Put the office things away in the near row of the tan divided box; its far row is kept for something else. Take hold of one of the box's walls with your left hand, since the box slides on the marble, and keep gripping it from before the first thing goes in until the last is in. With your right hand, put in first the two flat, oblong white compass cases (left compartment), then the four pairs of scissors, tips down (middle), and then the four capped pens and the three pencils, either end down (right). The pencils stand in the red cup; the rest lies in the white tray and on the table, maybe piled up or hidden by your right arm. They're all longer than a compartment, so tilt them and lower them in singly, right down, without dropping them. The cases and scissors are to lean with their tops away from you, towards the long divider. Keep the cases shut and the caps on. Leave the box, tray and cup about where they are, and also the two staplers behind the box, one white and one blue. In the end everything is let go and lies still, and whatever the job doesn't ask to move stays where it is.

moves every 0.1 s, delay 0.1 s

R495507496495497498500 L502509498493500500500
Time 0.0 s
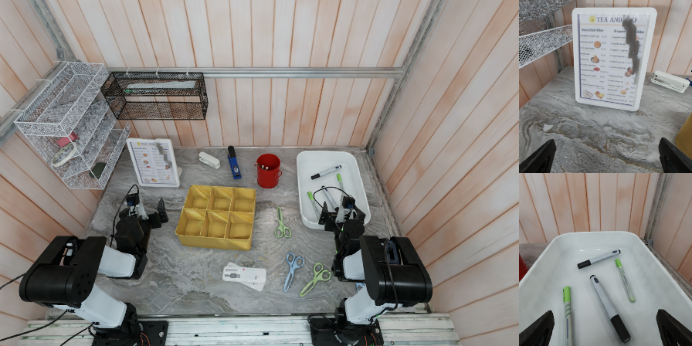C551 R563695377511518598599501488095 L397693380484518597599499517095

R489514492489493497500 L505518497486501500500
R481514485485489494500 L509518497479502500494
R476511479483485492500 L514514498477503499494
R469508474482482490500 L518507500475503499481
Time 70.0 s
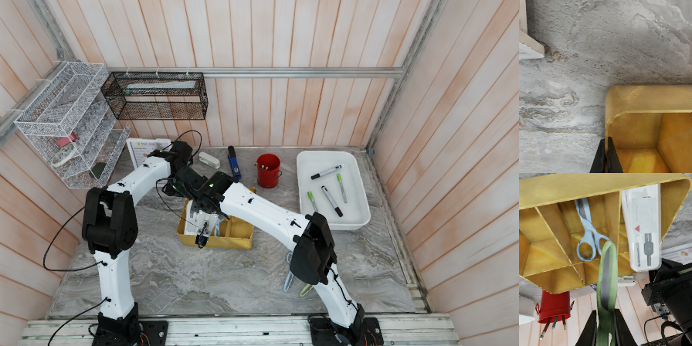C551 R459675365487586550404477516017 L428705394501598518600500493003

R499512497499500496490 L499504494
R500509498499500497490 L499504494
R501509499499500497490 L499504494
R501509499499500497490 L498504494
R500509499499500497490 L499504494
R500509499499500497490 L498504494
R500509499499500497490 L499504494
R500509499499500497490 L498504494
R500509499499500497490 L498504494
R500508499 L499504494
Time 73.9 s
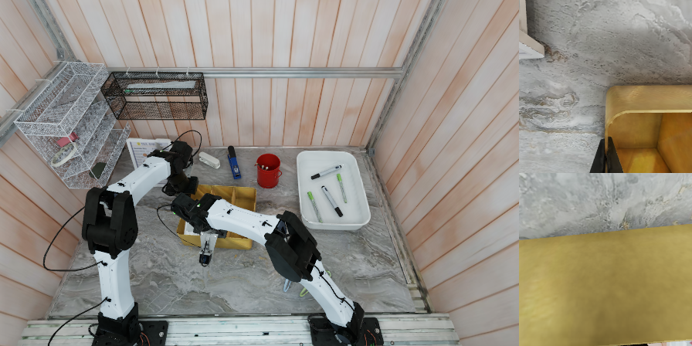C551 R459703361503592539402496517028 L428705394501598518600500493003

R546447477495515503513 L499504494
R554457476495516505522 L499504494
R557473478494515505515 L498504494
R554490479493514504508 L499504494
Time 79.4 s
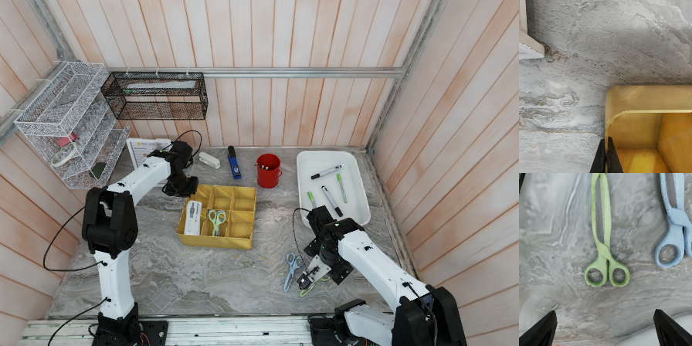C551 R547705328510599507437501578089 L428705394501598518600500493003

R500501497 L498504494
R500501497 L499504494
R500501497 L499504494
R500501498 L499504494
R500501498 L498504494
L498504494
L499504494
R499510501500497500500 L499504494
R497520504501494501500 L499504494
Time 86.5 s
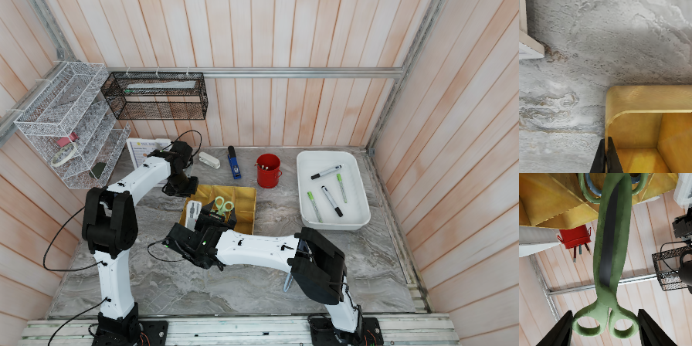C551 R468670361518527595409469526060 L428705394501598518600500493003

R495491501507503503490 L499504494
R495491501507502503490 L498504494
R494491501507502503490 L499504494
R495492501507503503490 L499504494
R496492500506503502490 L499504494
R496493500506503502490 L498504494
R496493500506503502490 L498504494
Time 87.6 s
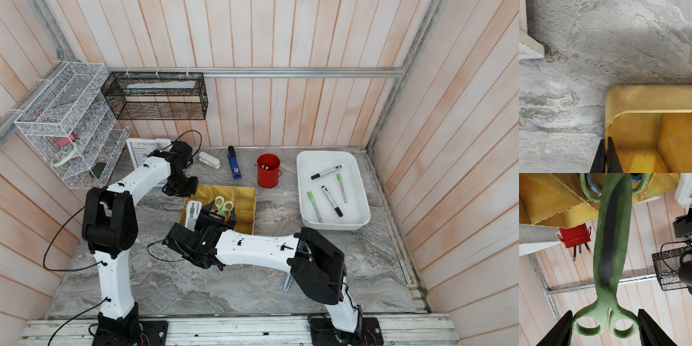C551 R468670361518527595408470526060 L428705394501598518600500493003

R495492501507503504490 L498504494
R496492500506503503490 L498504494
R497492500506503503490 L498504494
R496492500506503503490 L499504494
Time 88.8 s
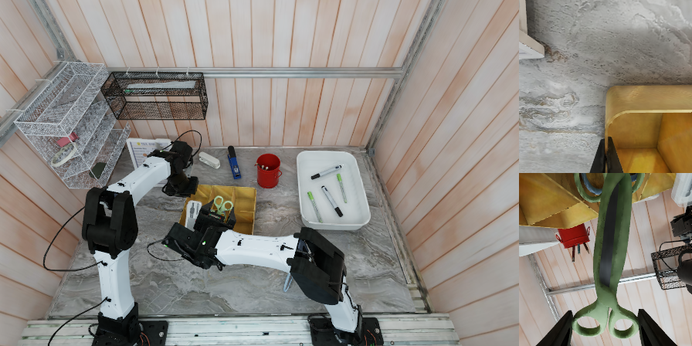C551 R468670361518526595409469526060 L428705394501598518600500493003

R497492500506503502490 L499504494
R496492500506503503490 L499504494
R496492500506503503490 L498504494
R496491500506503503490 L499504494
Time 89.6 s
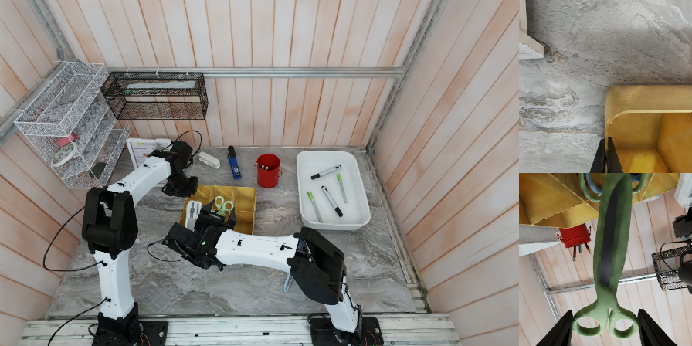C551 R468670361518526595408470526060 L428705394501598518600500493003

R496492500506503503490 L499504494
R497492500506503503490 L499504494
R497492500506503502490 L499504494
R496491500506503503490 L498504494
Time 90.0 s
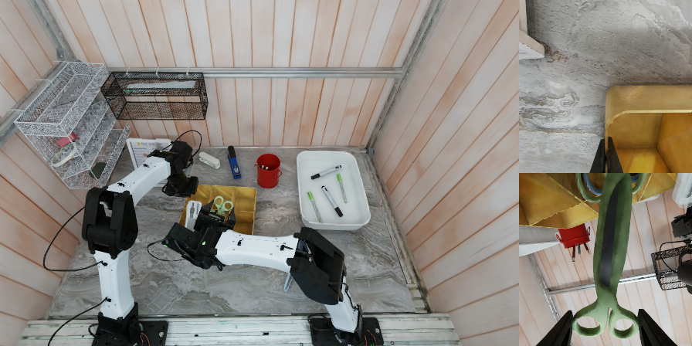C551 R468670361518526595408469526060 L428705394501598518600500493003

R496492500506503503490 L499504494
R496491500506503503490 L499504494
R496491500506503503490 L499504494
R495491501506503504490 L498504494
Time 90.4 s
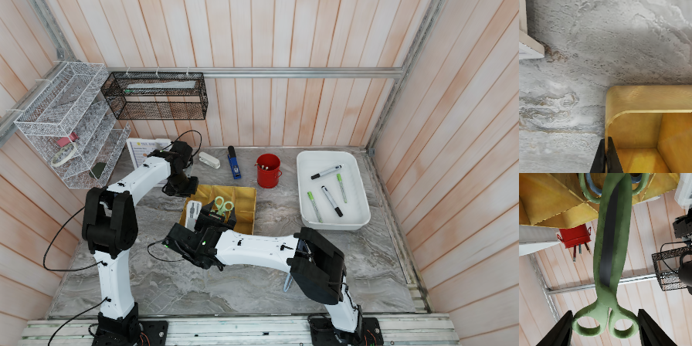C551 R468670361518526595408470526060 L428705394501598518600500493003

R495491501507502504490 L498504494
R495491501507502504490 L499504494
R495491501507502504490 L499504494
R496492500506503503490 L499504494
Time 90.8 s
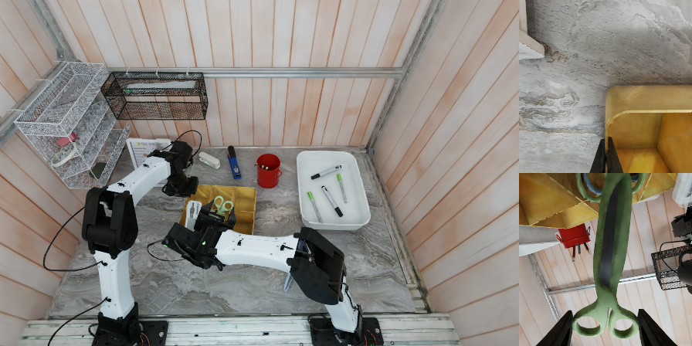C551 R468670361518526595408469526060 L428705394501598518600500493003

R497492500506503503490 L498504494
R497492500506503502490 L499504494
R496492500506503503490 L499504494
R496492500506503503490 L499504494
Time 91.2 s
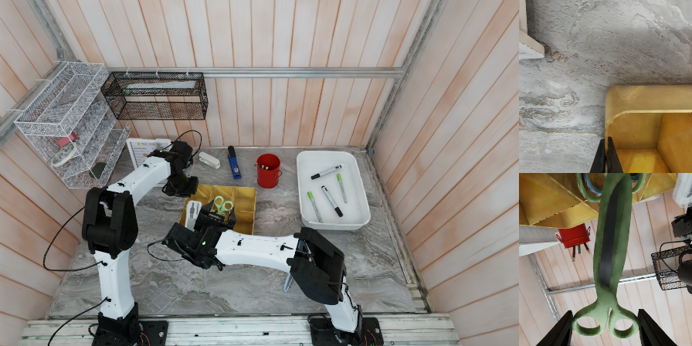C551 R468670361518526595408470526060 L428705394501598518600500493003

R496491500506503503490 L499504494
R496491500506503503490 L498504494
R495491501507502504490 L498504494
R495491501507502504490 L499504494
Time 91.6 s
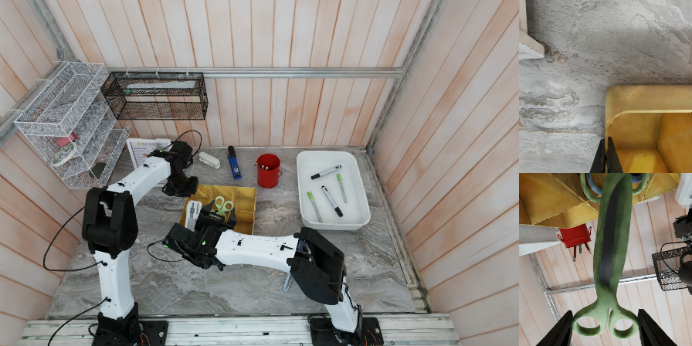C551 R468670361518527595408470526060 L428705394501598518600500493003

R495491501507502504490 L499504494
R496492500506503503490 L499504494
R497492500506503503490 L499504494
R497492500506503502490 L499504494
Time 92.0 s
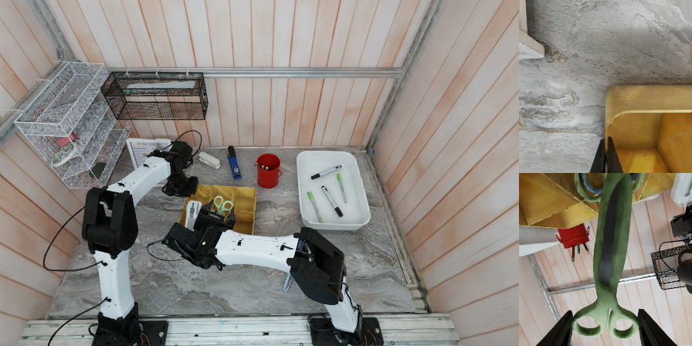C551 R468670361518526595408469526060 L428705394501598518600500493003

R496492500506503503490 L499504494
R496492500506503503490 L498504494
R496491500506503503490 L499504494
R496491500506503503490 L499504494
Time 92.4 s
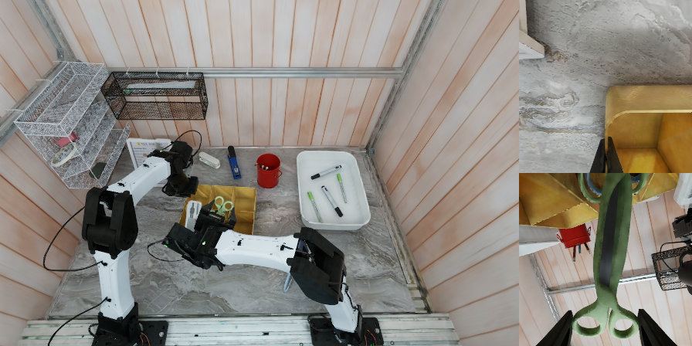C551 R468670361518526595408470526060 L428705394501598518600500493003

R495491501507503504490 L499504494
R495491501507502504490 L499504494
R495491501507502504490 L498504494
R495492501506503504490 L498504494
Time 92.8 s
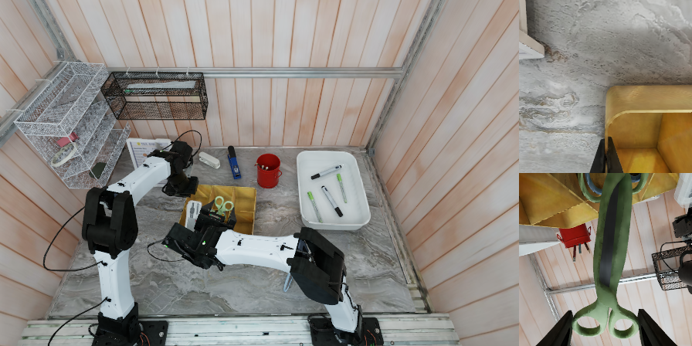C551 R468670361518526595408469526060 L428705394501598518600500493003

R497492500506503503490 L498504494
R497492500506503502490 L499504494
R496492500506503503490 L499504494
R496491500506503503490 L499504494
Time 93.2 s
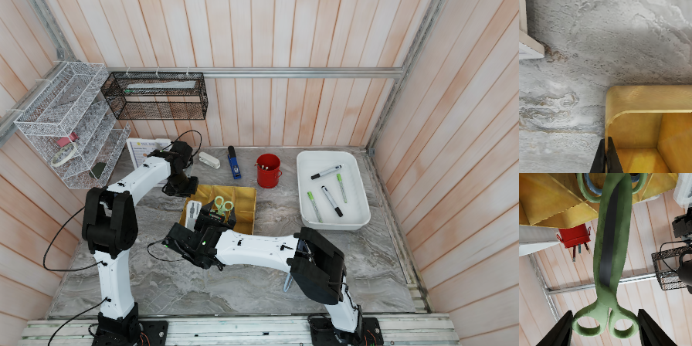C551 R468670361518526595408470526060 L428705394501598518600500493003

R496491500506503503490 L499504494
R495491501507502503490 L499504494
R495491501507502504490 L498504494
R495491501507502504490 L498504494
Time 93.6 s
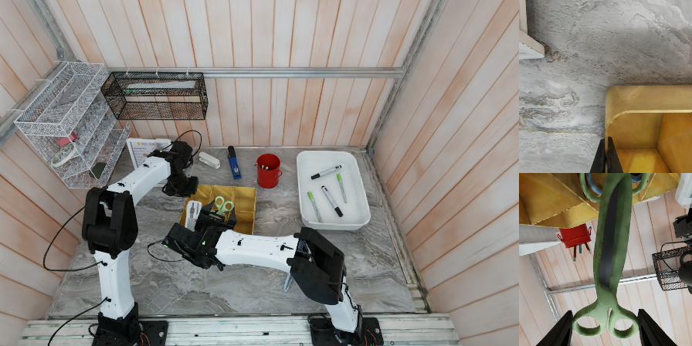C551 R468670361518526595408470526060 L428705394501598518600500493003

R496492500506503503490 L499504494
R497493500506503503490 L499504494
R497492500506503502490 L499504494
R496492500506503503490 L498504494
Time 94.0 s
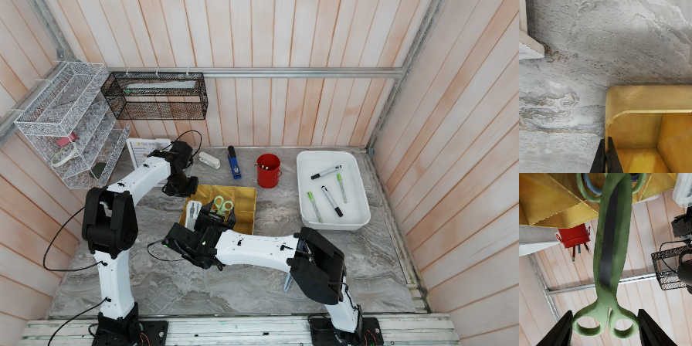C551 R468670361518526595408469526060 L428705394501598518600500493003

R496492500506503503490 L498504494
R496492500506503503490 L499504494
R495491501506503503490 L499504494
R495491501506502504490 L499504494
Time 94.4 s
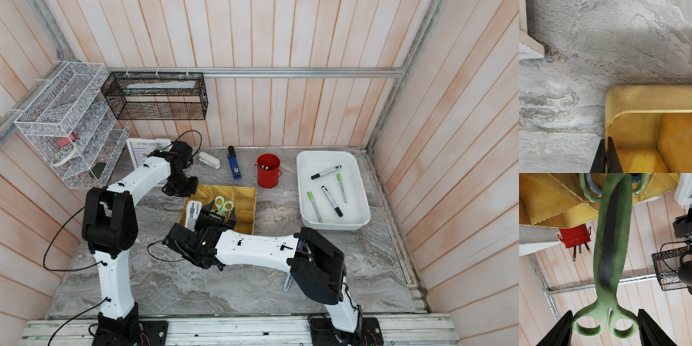C551 R468670361518526595408470526060 L428705394501598518600500493003

R495491501507502504490 L498504494
R495491501507502504490 L498504494
R496492500506503503490 L499504494
R497492500506503503490 L499504494
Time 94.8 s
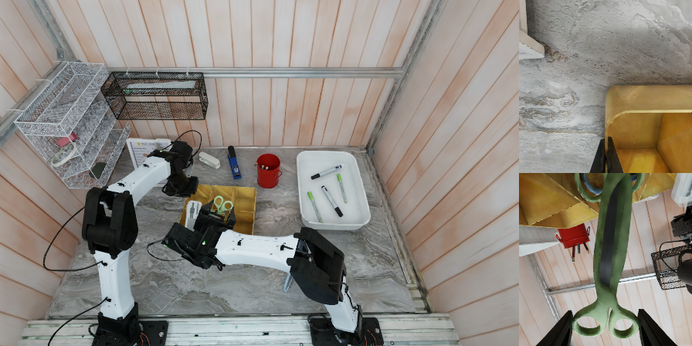C551 R468670361518526595409469526060 L428705394501598518600500493003

R497492500506503502490 L499504494
R496492500506503503490 L499504494
R496491500506503503490 L498504494
R496491500506503503490 L498504494
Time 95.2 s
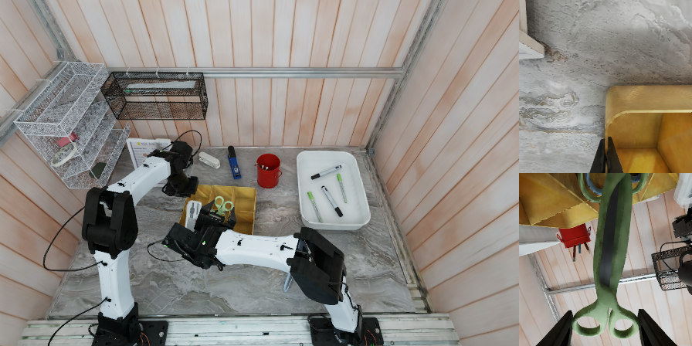C551 R468670361518526595408470526060 L428705394501598518600500493003

R495491501507502504490 L499504494
R495491501507502504490 L499504494
R492496502504503501490 L499504494
R491502502501503496490 L499504494
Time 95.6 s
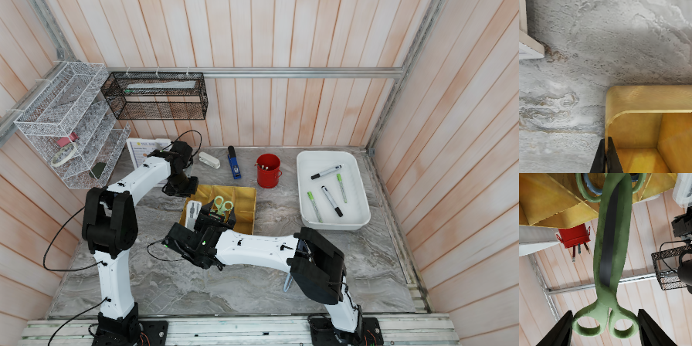C551 R468670361518526595408470526060 L428705394501598518600500493003

R487505504498503494490 L498504494
R485509505497503493490 L498504494
R486515505496502493490 L499504494
R488521505495502492490 L499504494
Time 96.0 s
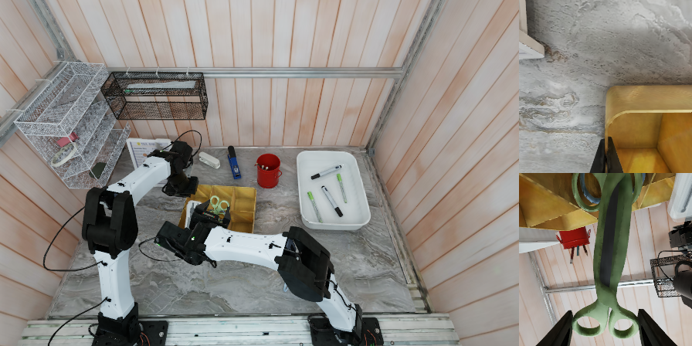C551 R464672363521529593407477528060 L428705394501598518600500493003

R491530506493502490490 L499504494
R491535507493502488490 L499504494
R491537507493502489490 L499504494
R492534507495502491490 L498504494
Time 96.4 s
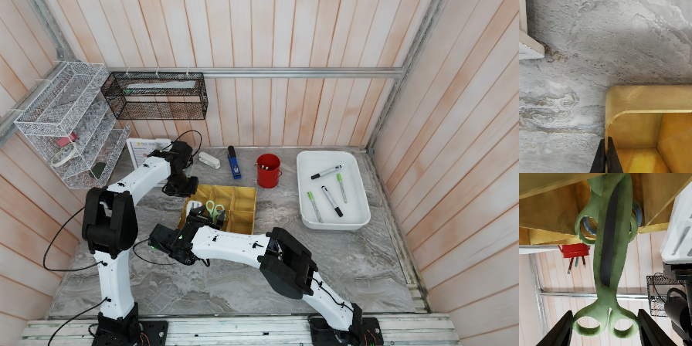C551 R460681364525535591405489530060 L428705394501598518600500493003

R494525507497502494490 L499504494
R495519503499502497490 L499504494
R495515500 L499504494
R495514499 L498504494
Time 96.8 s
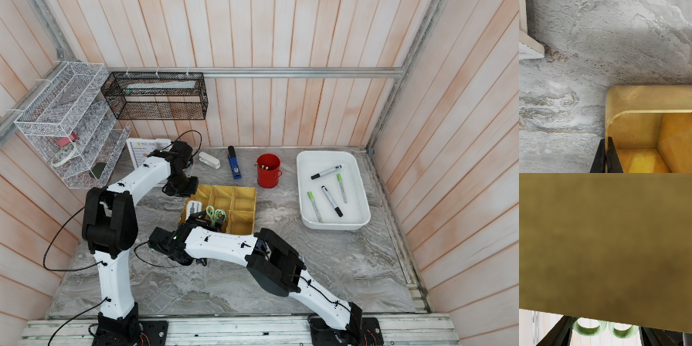C551 R458689365528538588405499531060 L428705394501598518600500493003

R496513500503502501490 L499504494
R496512500503501501490 L499504494
R496511498 L499504494
R496511497 L498504494
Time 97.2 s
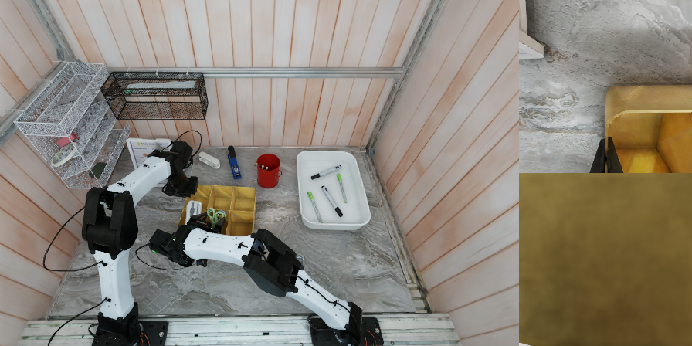C551 R459692365530539587405499533060 L428705394501598518600500493003

R496514496503500500490 L499504494
R495514496 L498504494
R494512496 L499504494
R494510497 L499504494
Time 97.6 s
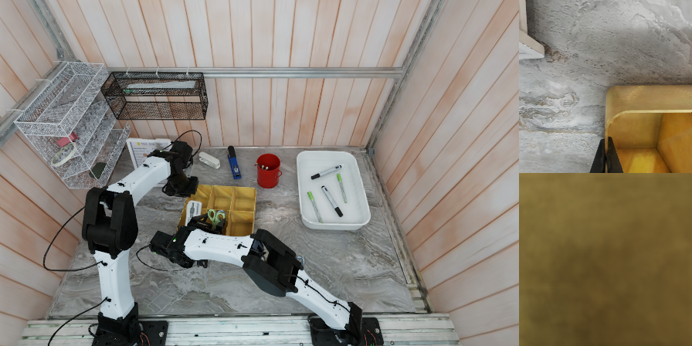C551 R459693364530539587406499533060 L428705394501598518600500493003

R495509498 L499504494
R495509498 L499504494
R495509498 L498504494
R495508498 L498504494
R495508498 L499504494
R495509498 L499504494
R495508498 L499504494
R495509498 L498504494
R495508498 L498504494
R495508498 L499504494
R495508498 L499504494
R495509498 L498504494
R495509498 L498504494
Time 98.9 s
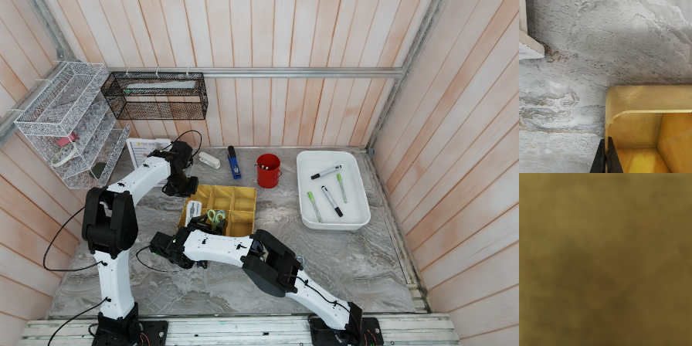C551 R459694364530539587406499533060 L428705394501598518600500493003

R496507499 L499504494
R497504499 L499504494
R497503500 L499504494
R497503500 L499504494
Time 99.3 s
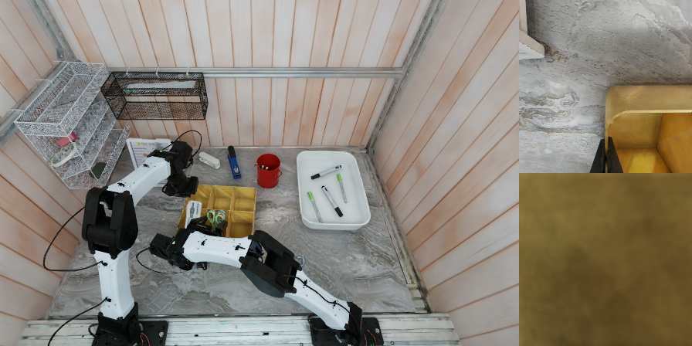C551 R458695363530539587406499533060 L428705394501598518600500493003

R497503500 L498504494
R497503500 L498504494
R497503500 L499504494
R497503500 L499504494
R498502500 L499504494
L498504494
R499498501 L499504494
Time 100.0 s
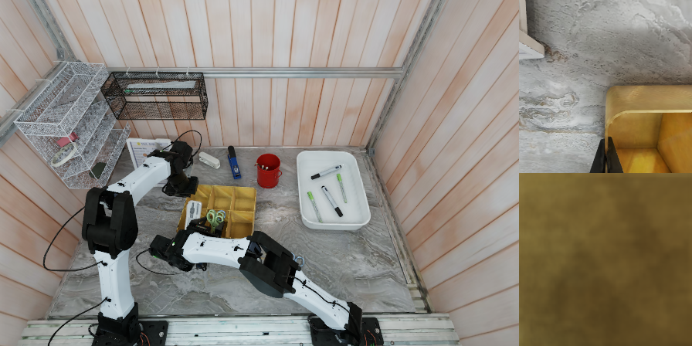C551 R458696363529538587405498533060 L428705394501598518600500493003

R500497501 L499504494
R500497501502500499514 L499504494
R500497501502500499513 L498504494
R500497501501500499510 L499504494
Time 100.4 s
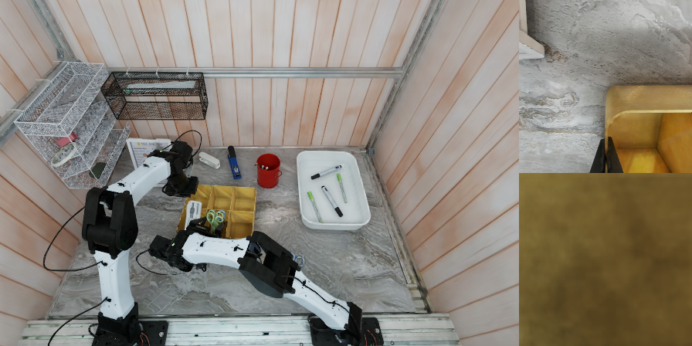C551 R458697363529538588405498533066 L428705394501598518600500493003

R500497501 L499504494
R500497501 L499504494
R500497501 L499504494
R503491492500501497500 L498504494
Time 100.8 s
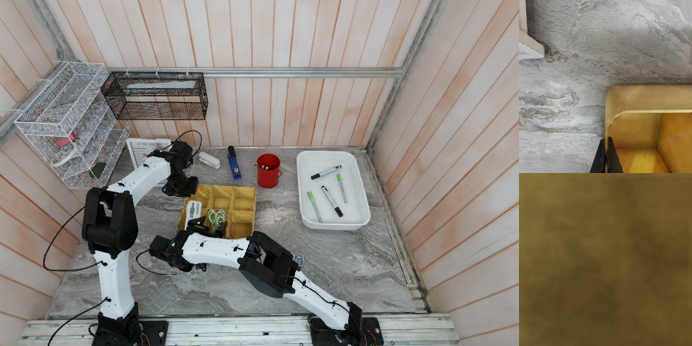C551 R458697363530538588405498533071 L428705394501598518600500493003

R507484483498501496500 L499504494
R505479477498503504500 L499504494
R504477475498505512500 L499504494
R510479480498508520500 L498504494
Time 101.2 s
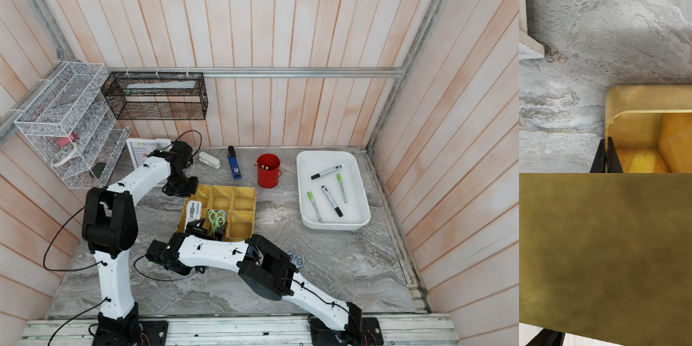C551 R458694359530538587406499533071 L428705394501598518600500493003

R516481484497512524500 L498504494
R522481487497514526500 L498504494
R523479488497516528500 L499504494
R525481488497517527500 L499504494
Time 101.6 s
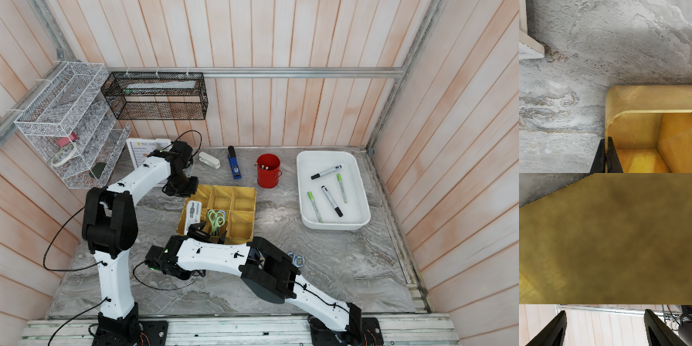C551 R460693354531544584411482542071 L428705394501598518600500493003

R525484489497518527500 L499504494
R526488490497520526507 L499504494
R528490492496521525507 L498504494
R528491493497522525505 L498504494
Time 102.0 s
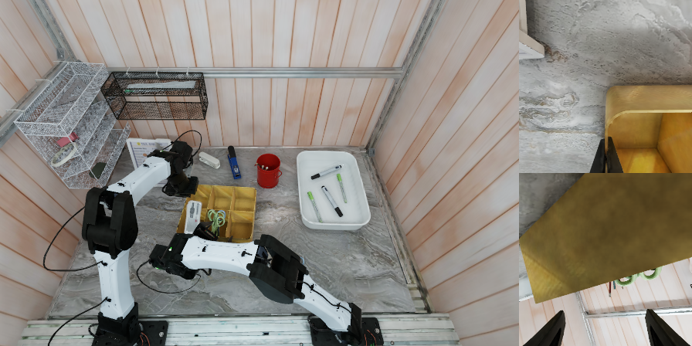C551 R466691351533551580424464554076 L428705394501598518600500493003

R529491493497522525500 L499504494
R529491495498523524500 L499504494
R528491495498523524500 L499504494
R526492495499524524500 L499504494
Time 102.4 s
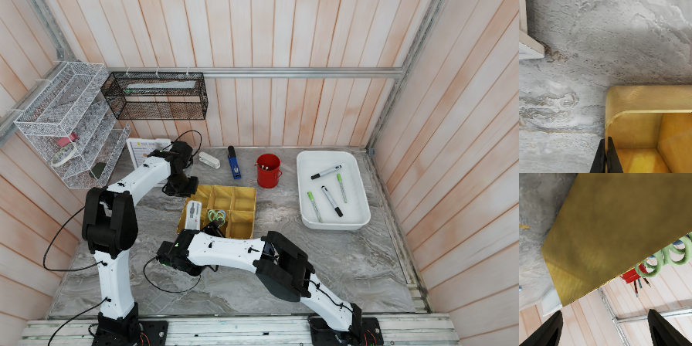C551 R473692349537558573444451567079 L428705394501598518600500493003

R527494494499524524500 L499504494
R526494494500524523505 L499504494
R526494494500524523505 L498504494
R523494495501525523505 L498504494
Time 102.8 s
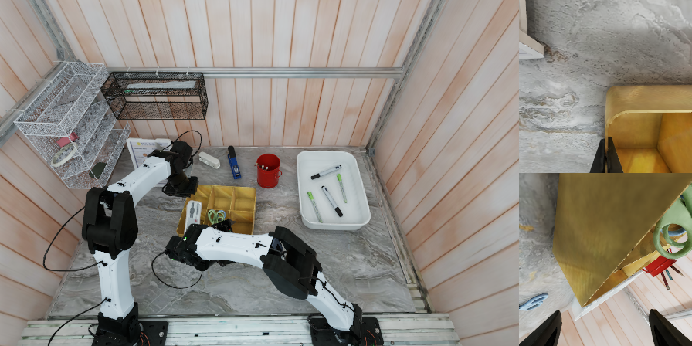C551 R480694348541564565469443576082 L428705394501598518600500493003

R522495495501525523500 L499504494
R521496495501525524500 L499504494
R521497495501525524500 L499504494
R520496495502526524500 L498504494
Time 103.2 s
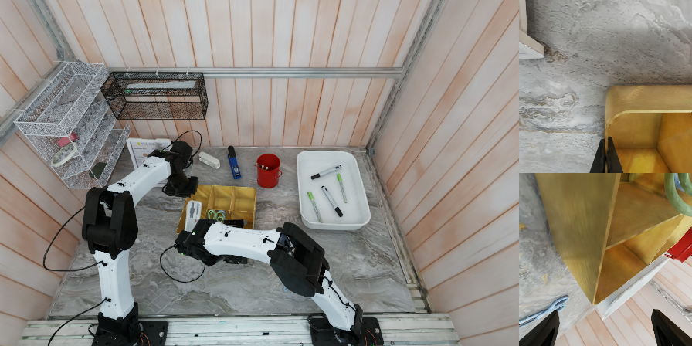C551 R486695347544569557495438579085 L428705394501598518600500493003

R518496495502526524500 L499504494
R517497494502526524500 L499504494
R517498493502526523500 L499504494
R516498494502526523505 L498504494
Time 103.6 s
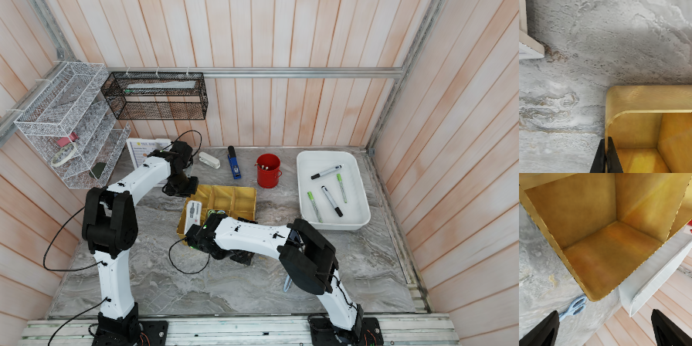C551 R493697346545575549523438575085 L428705394501598518600500493003

R515498494503526523505 L499504494
R515499494503526523500 L499504494
R514499493503526523500 L499504494
R513499493502526523500 L498504494
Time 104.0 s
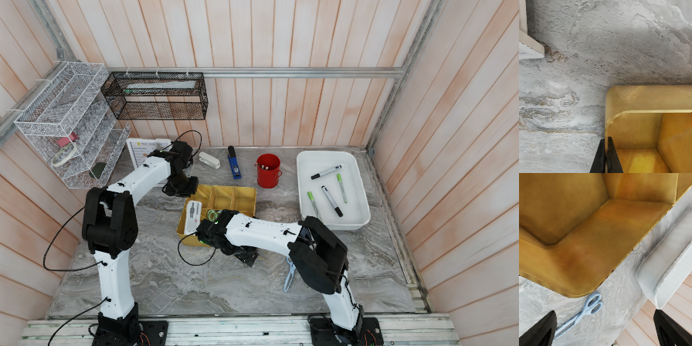C551 R498699345544580541548441565090 L428705394501598518600500493003

R512499493502526523500 L498504494
R511499492502527522500 L498504494
R511500492502527522500 L499504494
R511500491502527522500 L499504494
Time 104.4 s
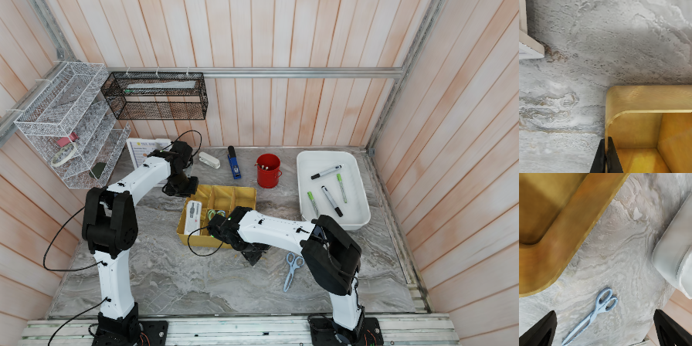C551 R504701343541585533570448549090 L428705394501598518600500493003

R511501491502527522500 L499504494
R511500491502526521500 L498504494
R510500492502526521500 L498504494
R510500492501526521500 L499504494
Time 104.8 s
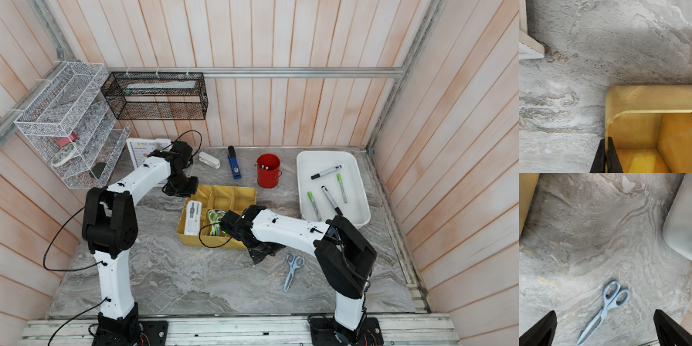C551 R509703341536590525586458529090 L428705394501598518600500493003

R510500492501526521500 L499504494
R510499492500525521500 L499504494
R509499492500525520500 L499504494
R509499492500525520500 L498504494
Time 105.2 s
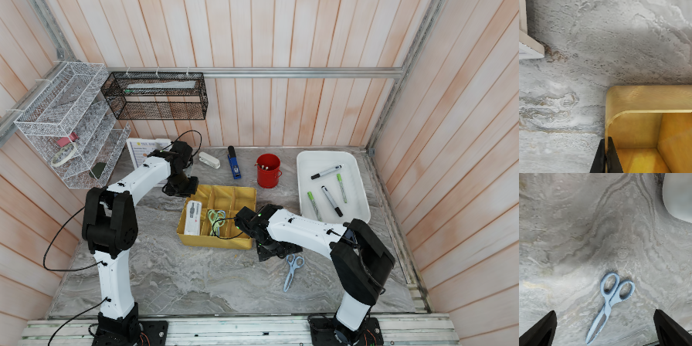C551 R515705338529594517595470507090 L428705394501598518600500493003

R509500493500525520500 L498504494
R509499494500523519500 L499504494
R507498496500521518500 L499504494
R503497497500517516500 L499504494
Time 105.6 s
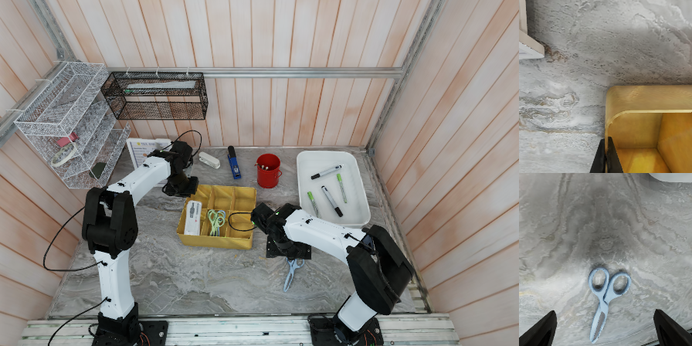C551 R520706336520597511597482484090 L428705394501598518600500493003

R501497498500514515500 L499504494
R501496498501513513500 L498504494
R501496498501512513500 L498504494
R499495499501509511500 L499504494
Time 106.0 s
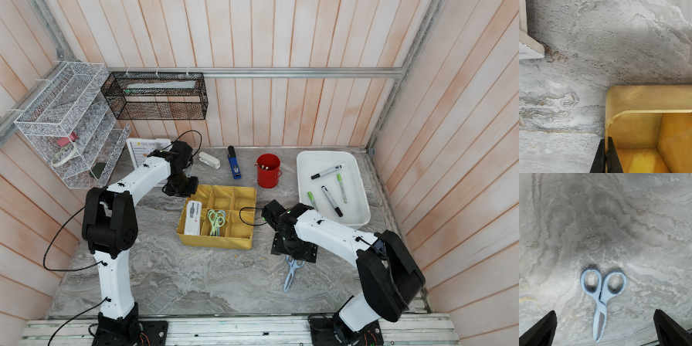C551 R523707336514599508595489471090 L428705394501598518600500493003

R498495499501508510500 L499504494
R498495499501507510500 L499504494
R498495499502506509500 L498504494
R498495500502504508500 L499504494
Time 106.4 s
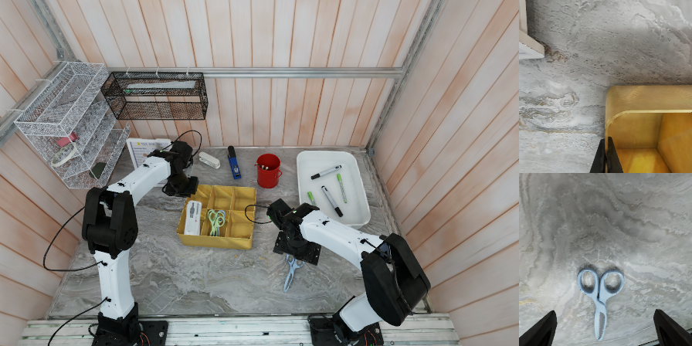C551 R525707335510599506593493464090 L428705394501598518600500493003

R495494500502503507500 L499504494
R495495501502502506500 L499504494
R495495500502502506500 L499504494
R496495501502502506500 L498504494
R496495501502502506500 L498504494
R496495500502502506500 L499504494
R495495500502502506500 L499504494
R496495500502502506500 L499504494
R496495500502501506500 L498504494
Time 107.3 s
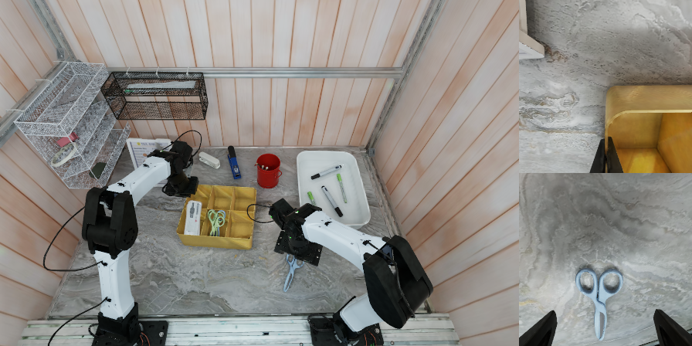C551 R525707335509599506592494462090 L428705394501598518600500493003

R496494500502501506500 L498504494
R495494500502501506500 L499504494
R495494501502501506500 L499504494
R496494501502501506500 L499504494
R496494501502501506500 L499504494
R495494501502501506500 L499504494
R495494501502501506500 L499504494
R495494501502501506500 L498504494
R495494501502501506500 L498504494
R495494501502501506500 L498504494
R497495500502501505500 L499504494
R498497500501501503500 L499504494
L499504494
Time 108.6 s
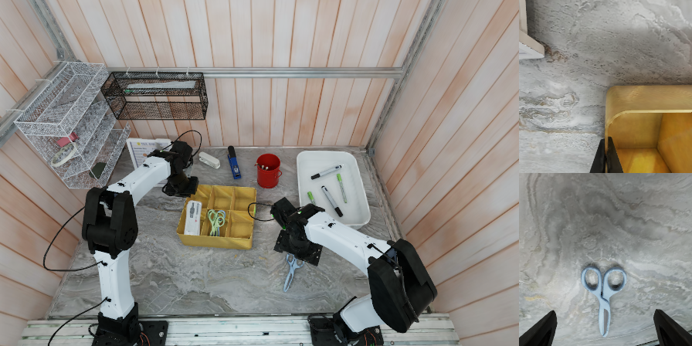C551 R524705336505600508592499461090 L428705394501598518600500493003

L499504494
L498504494
R500509506505500499500 L498504494
R500518512510500497500 L499504494
R502528509510499495500 L499504494
